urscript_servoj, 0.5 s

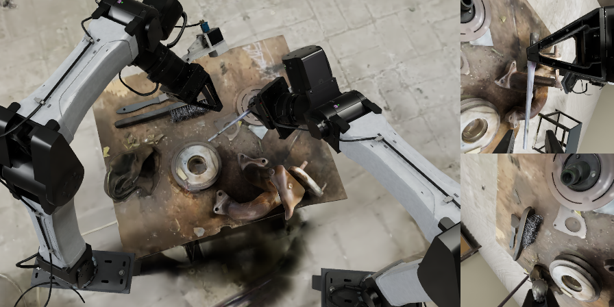R joints 32 97 72 -29 -18 82, 343 -30 156, 31 57 -76, -58 -52 -62, 10. L joints -21 117 107 -80 49 13, 325 53 197, -26 -71 -65, -44 -52 74, 27. Camera 30 5 844, 29 1 -96, 7 -100 1
servoj([0.5582, 1.6958, 1.2654, -0.5070, -0.3213, 1.4251]) # right
rq_move(229) # right
servoj([-0.3578, 2.0485, 1.8720, -1.3918, 0.8601, 0.2255]) # left
rq_move(181) # left

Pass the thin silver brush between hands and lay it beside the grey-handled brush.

servoj([0.5664, 1.6958, 1.2869, -0.4846, -0.3263, 1.4197]) # right
rq_move(255) # right
servoj([-0.3589, 2.0529, 1.8804, -1.3979, 0.8560, 0.2278]) # left
rq_move(180) # left
